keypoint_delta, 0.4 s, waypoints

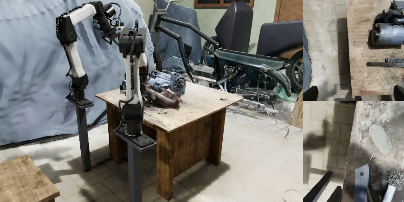R -97 491 1220, -27 94 19, 63 2 78, 32. L -229 205 1593, 38 88 29, 64 -2 -77, 94. Camera 509, 0 35 94, 100 0 0

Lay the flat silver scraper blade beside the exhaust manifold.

R500510505504499514501496505
